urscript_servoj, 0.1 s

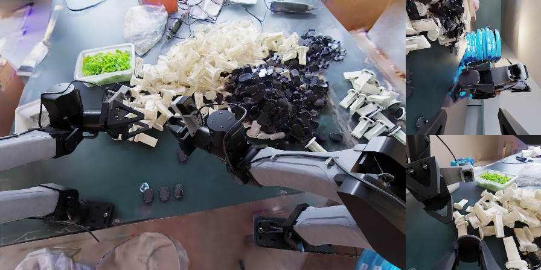R joints 52 83 30 41 -9 2, 235 36 166, 47 86 -21, 86 -50 -9, 27. L joints -8 70 21 33 74 -67, 225 118 182, 11 -99 -9, -11 -10 99, 62. Camera -50 -91 632, 48 8 -87, 9 -99 -4
servoj([0.9022, 1.4481, 0.5250, 0.7143, -0.1635, 0.0423]) # right
rq_move(181) # right
servoj([-0.1455, 1.2298, 0.3707, 0.5756, 1.3002, -1.1641]) # left
rq_move(83) # left

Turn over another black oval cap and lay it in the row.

servoj([0.9602, 1.3420, 0.5348, 0.4147, -0.0293, 0.1383]) # right
rq_move(208) # right
servoj([-0.1239, 0.9669, 0.4234, -0.1717, 1.2972, -0.6559]) # left
rq_move(81) # left
